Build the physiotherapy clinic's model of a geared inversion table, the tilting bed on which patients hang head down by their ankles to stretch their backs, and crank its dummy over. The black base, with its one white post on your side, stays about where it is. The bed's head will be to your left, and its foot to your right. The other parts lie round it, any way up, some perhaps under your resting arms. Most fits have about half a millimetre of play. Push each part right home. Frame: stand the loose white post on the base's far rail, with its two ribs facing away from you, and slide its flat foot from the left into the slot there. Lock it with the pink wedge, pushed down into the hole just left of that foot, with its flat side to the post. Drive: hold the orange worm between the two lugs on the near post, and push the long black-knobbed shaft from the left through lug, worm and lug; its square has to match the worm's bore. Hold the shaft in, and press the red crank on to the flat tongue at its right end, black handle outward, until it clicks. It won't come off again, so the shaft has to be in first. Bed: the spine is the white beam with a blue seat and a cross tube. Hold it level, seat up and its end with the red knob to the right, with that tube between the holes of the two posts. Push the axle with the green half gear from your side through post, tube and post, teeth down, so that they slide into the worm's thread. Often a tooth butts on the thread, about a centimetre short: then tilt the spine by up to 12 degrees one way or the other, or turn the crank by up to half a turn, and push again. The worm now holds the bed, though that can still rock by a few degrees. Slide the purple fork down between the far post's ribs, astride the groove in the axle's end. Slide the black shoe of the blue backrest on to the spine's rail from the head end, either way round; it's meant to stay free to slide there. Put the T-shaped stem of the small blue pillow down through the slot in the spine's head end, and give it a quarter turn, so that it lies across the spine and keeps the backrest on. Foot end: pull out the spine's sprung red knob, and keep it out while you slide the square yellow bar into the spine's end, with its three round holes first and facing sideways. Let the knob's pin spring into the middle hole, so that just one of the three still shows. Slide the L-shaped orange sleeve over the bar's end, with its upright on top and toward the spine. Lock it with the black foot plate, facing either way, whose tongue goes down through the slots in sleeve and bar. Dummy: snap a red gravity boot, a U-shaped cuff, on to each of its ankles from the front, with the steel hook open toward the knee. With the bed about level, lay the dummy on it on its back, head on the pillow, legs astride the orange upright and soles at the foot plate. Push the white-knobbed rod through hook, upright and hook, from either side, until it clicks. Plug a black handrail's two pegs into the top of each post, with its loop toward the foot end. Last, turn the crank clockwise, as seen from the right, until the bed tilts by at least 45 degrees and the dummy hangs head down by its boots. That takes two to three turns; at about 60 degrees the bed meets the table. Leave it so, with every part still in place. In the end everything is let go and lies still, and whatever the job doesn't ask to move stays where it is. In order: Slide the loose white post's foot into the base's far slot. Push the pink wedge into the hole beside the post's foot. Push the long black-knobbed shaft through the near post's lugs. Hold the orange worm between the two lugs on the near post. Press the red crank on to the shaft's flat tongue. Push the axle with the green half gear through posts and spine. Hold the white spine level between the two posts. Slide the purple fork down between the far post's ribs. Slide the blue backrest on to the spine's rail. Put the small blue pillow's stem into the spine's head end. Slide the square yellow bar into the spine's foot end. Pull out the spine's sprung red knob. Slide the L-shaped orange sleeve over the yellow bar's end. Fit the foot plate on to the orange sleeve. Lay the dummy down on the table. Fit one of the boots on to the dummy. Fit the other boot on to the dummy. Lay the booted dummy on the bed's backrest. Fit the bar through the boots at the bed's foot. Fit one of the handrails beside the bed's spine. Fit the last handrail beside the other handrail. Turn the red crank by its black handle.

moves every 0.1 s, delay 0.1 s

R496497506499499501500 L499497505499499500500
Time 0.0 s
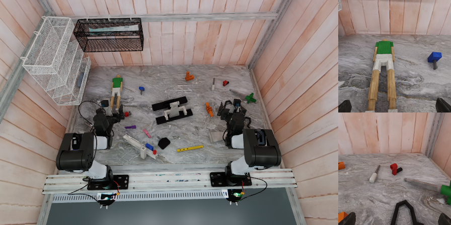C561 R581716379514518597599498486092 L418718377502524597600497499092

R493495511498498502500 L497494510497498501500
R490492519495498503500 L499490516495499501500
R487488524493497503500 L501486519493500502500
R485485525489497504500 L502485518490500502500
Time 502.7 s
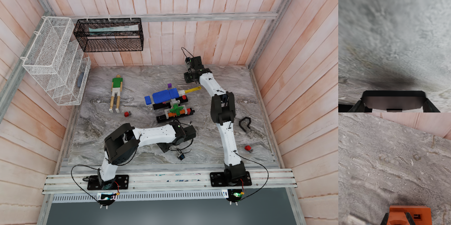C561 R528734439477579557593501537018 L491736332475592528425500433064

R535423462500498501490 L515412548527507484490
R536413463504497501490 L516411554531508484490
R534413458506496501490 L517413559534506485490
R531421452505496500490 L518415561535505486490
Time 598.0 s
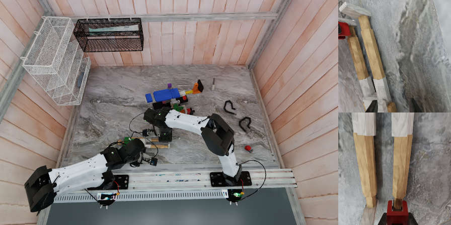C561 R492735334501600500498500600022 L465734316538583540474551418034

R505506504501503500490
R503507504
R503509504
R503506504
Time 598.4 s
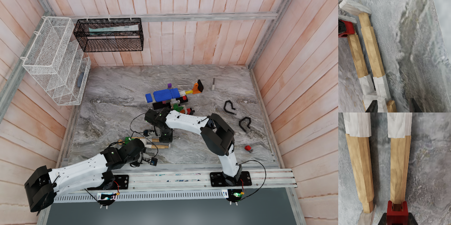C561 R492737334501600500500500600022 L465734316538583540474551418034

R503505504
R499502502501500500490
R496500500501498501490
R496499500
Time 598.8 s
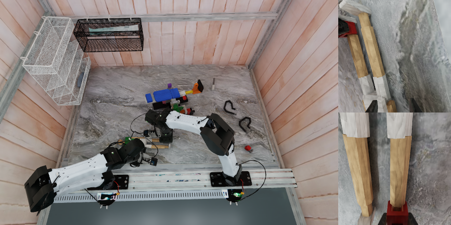C561 R492738334500600500500500600022 L465734316538583540474551418034

R496500500
R496500501
R497500501
R497500501
R497500501
R497500501
R497500501
R497500501
R497500501
R498500501
hold
R502503499499501499490
R505507497498502498490
R506510496498502497490
R506512496499502497490
R505509497499502497490
R505506497500502497490
R504508497499502498490
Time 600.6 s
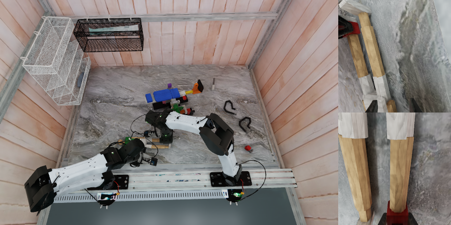C561 R493739334500600500500500600022 L465734316538583540474551418034

R503509498500502498490
R504509498499502498490
R505509497499502497490
R502504499500502499490
R499500501501501501490
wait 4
R500500500500501500490
R501500499499500500490
hold
hold
R501500499500500500514
R500500499500500499509
R501500500500500499508
hold
hold
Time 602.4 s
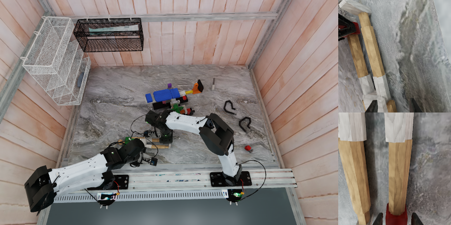C561 R492740334499600500500500600031 L465734316538583540474551418034

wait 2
R501485499
R501470499500500500500
R505459501500503501500
R510452502501507501500
R529453499501516499500
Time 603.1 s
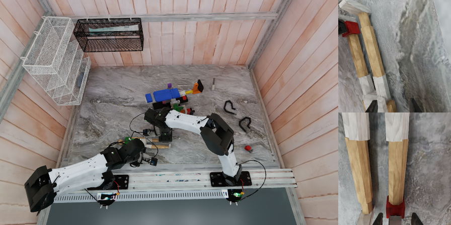C561 R492735334500600500500500600031 L465734316538583540474551418034

R544454497502525497500
R557458496503534496500
R563463493503539495500
R563469491503541496500
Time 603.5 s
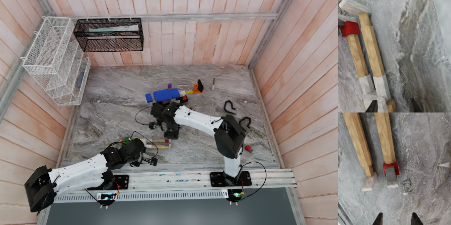C561 R503724334502600501522498598031 L465734316538583540474551418034

R560472490504542496500
R559476490504542496500
R557480489504542496500
R556484488504542496500
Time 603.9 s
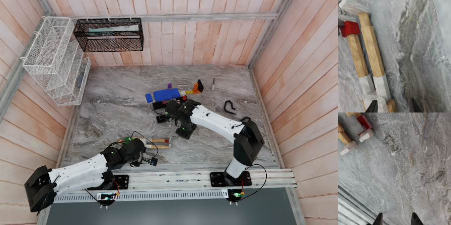C561 R521717333507600503558494581031 L465734316538583540474551418034

R555487488504542496500
R552490488505542495500
R550492488505542495500
R547495487505542495505
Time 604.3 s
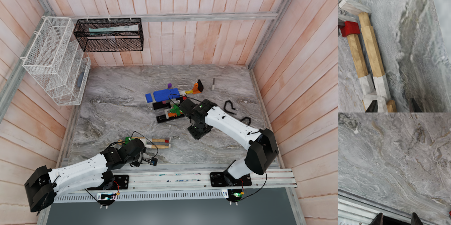C561 R536714330511599502585489551031 L465734316538583540474551418034

R546497488505542495505
R544499489505542494500
R542500490504542494500
R538502494505542495500
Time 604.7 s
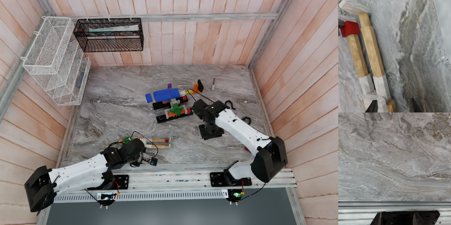C561 R549714327516599499598484512035 L465734316538583540474551418034

R535504498507541495500
R534505499507541495500
R533506499507541494500
R532508501505541493505
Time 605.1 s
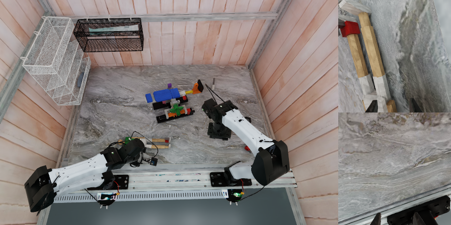C561 R560717327519598494594480472035 L465734316538583540474551418034

R531511502504540493505
R531512503504540493500
R532513503504540492500
R531512504504540492500
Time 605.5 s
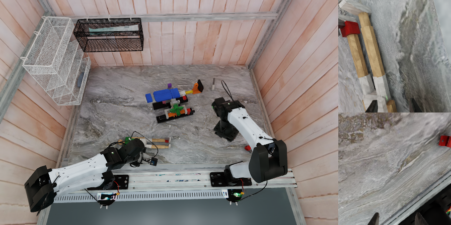C561 R569721327520597487573476436040 L465734316538583540474551418034

R531511504505540492500
R531511503505540492500
R532511502505539491500
R531510500506539491500
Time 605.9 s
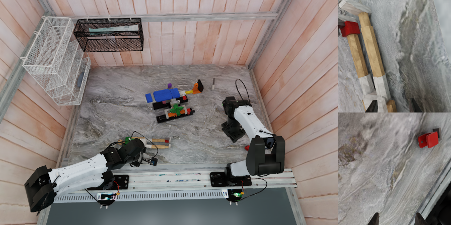C561 R578725329518596481540475412040 L465734316538583540474551418034

R531510499506539491500
R530507497507539490500
R530506496507539490500
R528502494508539489500
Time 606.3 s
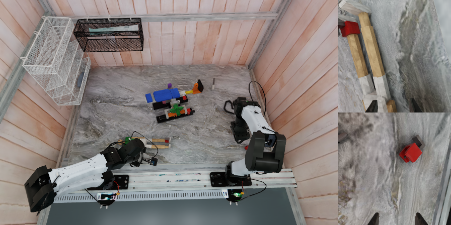C561 R587728329516596479501479402040 L465734316538583540474551418034

R527499492509539489500
R525498490509538489500
R523496489510537489500
R520494489509533489500
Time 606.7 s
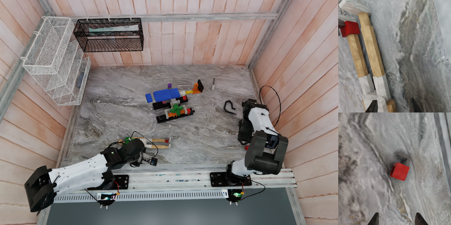C561 R594729327515597480463486408040 L465734316538583540474551418034

R517494489508529490500
R513494489506524491500
R511495490505520492500
R507496495504513494500
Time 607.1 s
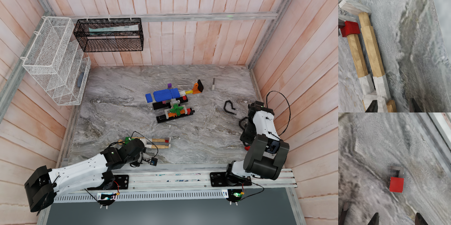C561 R598729325516597482439495421040 L465734316538583540474551418034

R503498499503507497500
R502498500502503497500
R502498498501502498500
R501498497
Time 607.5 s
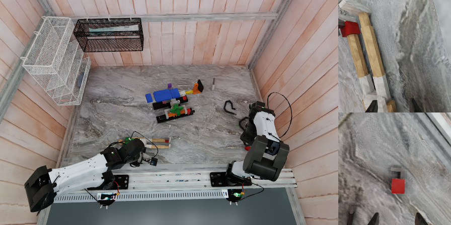C561 R599729325516597484433499425040 L465734316538583540474551418034

R501498497
R501498496
R501498496
R501498496
R501498496
R501498496
R501498497
R501498497
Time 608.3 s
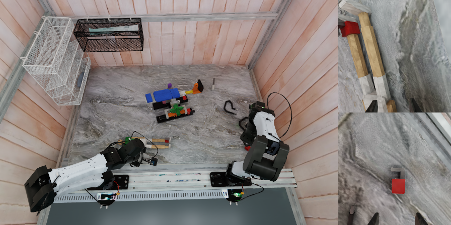C561 R599729325516597484433499426040 L465734316538583540474551418034

R501498498
R501498498
R501498498
R503504496498500499500
R504510494497499499500
R505514493497499499500
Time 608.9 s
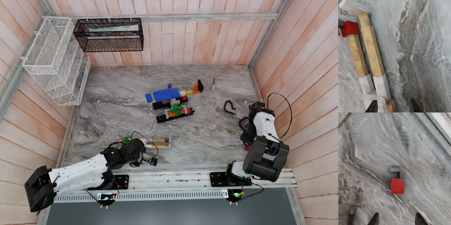C561 R599729325516597484432499426040 L465734316538583540474551418034

R506516494
R507516496
R507515498
R507515498
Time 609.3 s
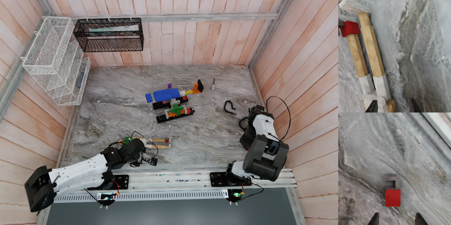C561 R600734322516597482431498427040 L465734316538583540474551418034

R507515498
R506511499
R505506500
R505502501
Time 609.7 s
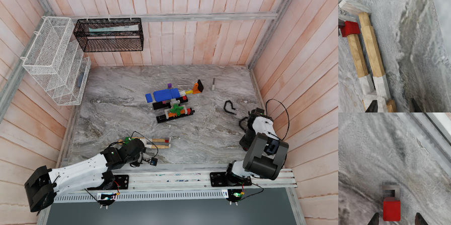C561 R600738322516597482431498427040 L465734316538583540474551418034

R504502500
R502501502499499499500
R500500504500499499500
R500500504
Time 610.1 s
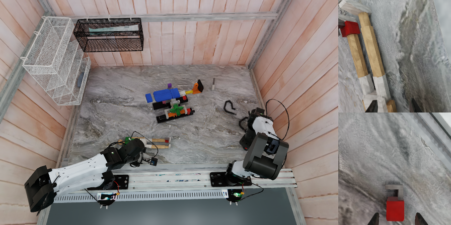C561 R601738322516597483431499427040 L465734316538583540474551418034

R501500503
R501500503
R501499503
R501499503
R501499502
R501500502
R501500502
R501500502
R501500502
R501499502
R501500502
R501499502
R501499502
R501499502
R501499502500499499460
R501499502500499499460
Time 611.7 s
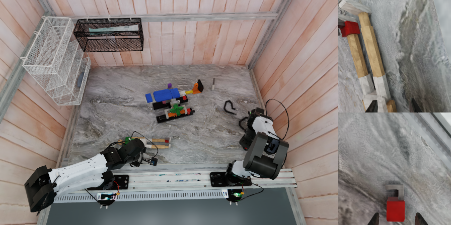C561 R601738322516597483431499427029 L465734316538583540474551418034

R501499502500499499482
R501499502500499500482
R501499502500499500482
R501499502
R501499502
R501499502
R501499502
R501499502
hold
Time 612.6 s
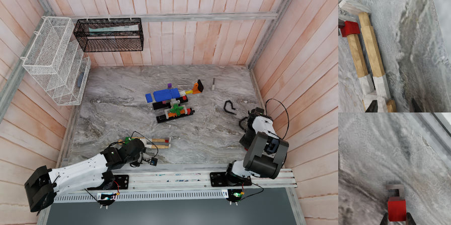C561 R601738323517597483432499427019 L465734316538583540474551418034

hold
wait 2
R500488500500501499490 L501496501495497499500
R499476500 L501493502491493498500
R495465500500498500490 L502483503486488496500
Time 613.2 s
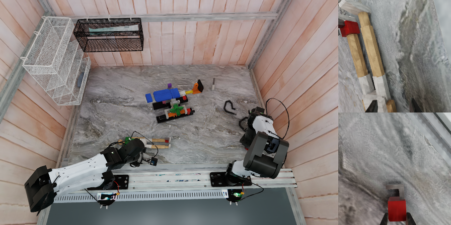C561 R601737324517597484432500427019 L465734317538584540475550417034

R491459498499494500490 L504476504483485493500
R481469497498484501490 L501468501478481490505
R472481496497474501490 L496464497474478489505
R468490501500467501490 L491458491472476487505
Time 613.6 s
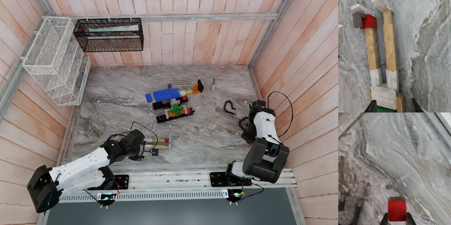C561 R599726327519597489440503420019 L465727320537587534493539408037

R470491508503465500490 L488455485471475486500
R469493509505464500490 L486456479470475486505
R467495509505463501490 L486456475469475486500
R466496509506463501490 L489459475468475486500
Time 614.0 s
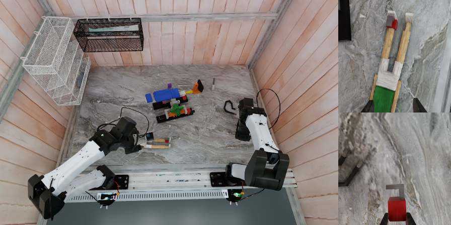C561 R588722331522598501473507404019 L462712321542587525524516404043

R466496510508463501490 L492461476466474486500
R464497511509463502490 L498462482466474486500
R463497511510463502490 L503462487467474485500
R462498512511463502490 L511464500468475484500
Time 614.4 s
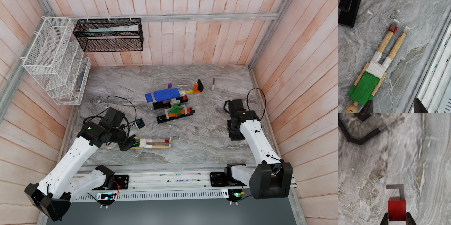C561 R578720334519597516512514402019 L459698319549586515550487415044

R461498512511463502490 L515466511468475483500
R459497513513463503490 L521472526472477483500
R457496514514463503490 L525477536476480483500
R455495514516463504490 L525486536481485485500
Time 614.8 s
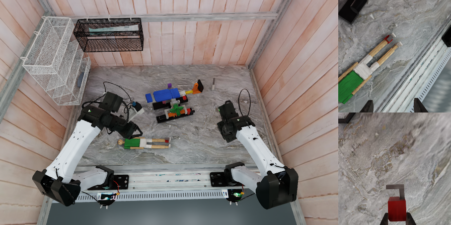C561 R566719336510595531548522415019 L463690326557582505567458438044

R453493514517463504490 L524491535485488487500
R451491515519463505490 L520493530489491489500
R450489515520463506490 L517494526492493490500
R448487515521463506490 L511493516497496493500
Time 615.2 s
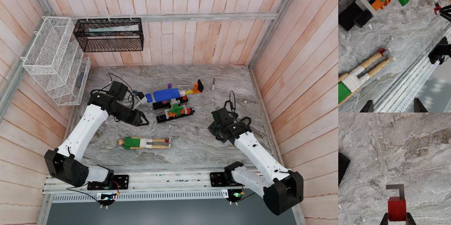C561 R553718339494590544575533442019 L469690337563577500569443456044

R446485514522464507490 L506493507501499495500
R444482513524464507490 L504491502502500496500
R443479512526464508490 L504492500502501497500
R442478511527464508490 L503492499501501497500
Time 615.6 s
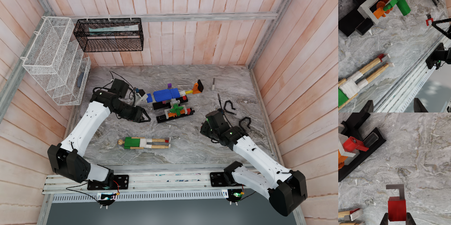C561 R541717340477583551587541473019 L470691340565576501569441459044

R442478511527465508490 L503492499501501497500
R442474509529466508490 L503492499501501497500
R442471508530466509490 L503492499501501497500
R443468505532467509490 L503492499501501497500
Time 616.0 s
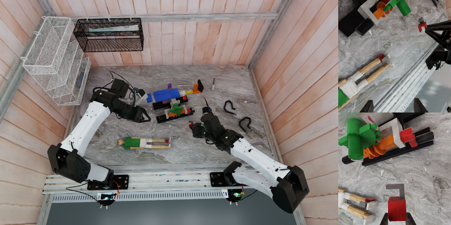C561 R525714342454569556588545517019 L470690340565576501570441459044

R444464504534467510490 L503492499501501497500
R445462502536468509490 L503492499501501497500
R447460501537469509490 L503492499501501497500
R448459498538470509490 L503492499501501497500
